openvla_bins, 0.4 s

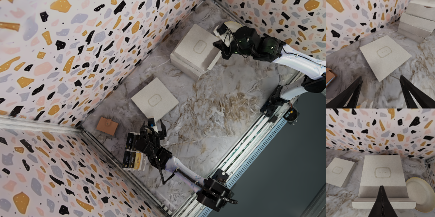R 243 -298 936, -63 -32 70, 57 -81 14, 0. L -53 74 1030, -9 -73 67, 99 -12 0, 80. Camera 1164, 0 -16 -99

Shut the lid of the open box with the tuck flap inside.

124 128 154 103 164 123 0 128 128 128 128 128 128 216
